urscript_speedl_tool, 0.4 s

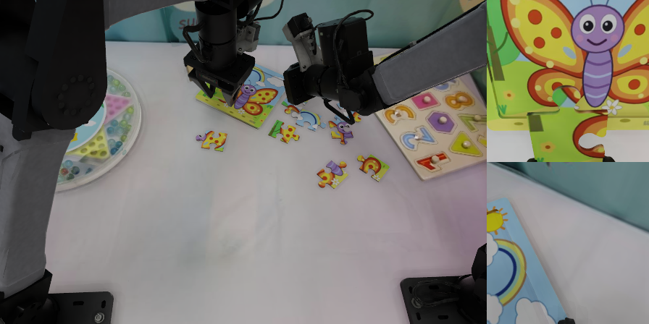R 108 514 508, -41 60 69, 86 0 50, 0. L -25 484 426, 2 100 2, 87 -1 -50, 40. Camera 533, 3 86 51, 100 -3 0

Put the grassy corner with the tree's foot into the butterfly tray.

speedl(in_tool([0.000, 0.000, 0.000, 0.00, 0.00, 0.00]), a=5) # right
rq_move(255) # right
speedl(in_tool([0.027, -0.042, 0.028, 0.00, 0.00, -0.01]), a=5) # left
rq_move(154) # left
